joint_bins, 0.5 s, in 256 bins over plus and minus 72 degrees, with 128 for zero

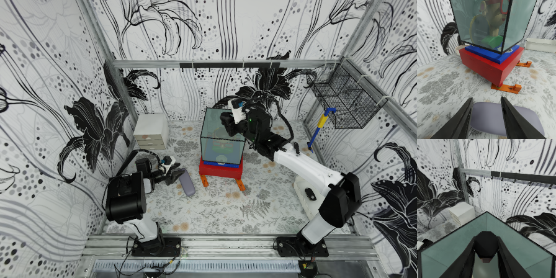R joints 36 96 85 0 -2 0, 429 12 361, 78 60 -18, 61 -79 1, 36. L joints 14 95 28 28 68 35, 328 232 100, 51 -82 -26, -85 -53 1, 44. Camera -137 80 901, 63 1 -77, 0 -100 -1

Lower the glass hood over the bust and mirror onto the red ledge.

128 128 122 133 128 128 57 128 128 128 128 128 128 121
